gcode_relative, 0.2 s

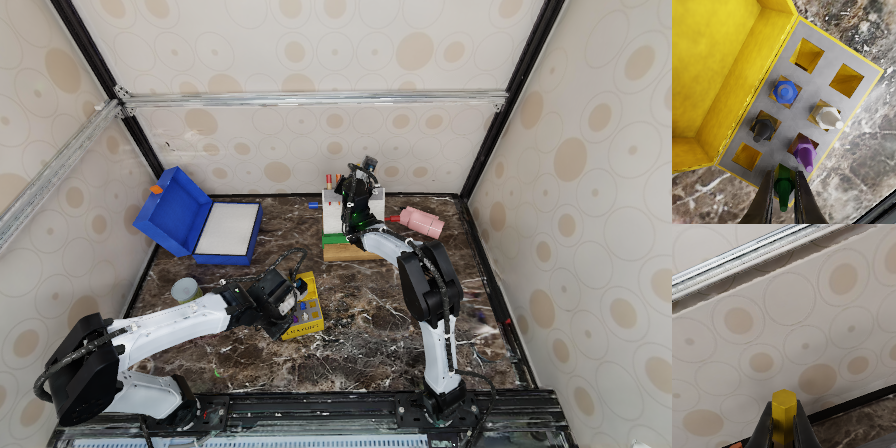R 585 -127 285, 99 -12 1, -11 -92 -37, 13. L 202 79 92, 24 -24 -94, -72 -70 0, 15. Camera -127 -55 897, 64 -1 -77, -1 -100 0

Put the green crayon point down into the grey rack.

T1 G91 G1 X-1.7 Y-0.7 Z-1.9 A0.1 B-0.1 C0.0 S0.0
T2 G91 G1 X-0.9 Y0.1 Z28.4 A0.0 B0.0 C0.0 S5.7
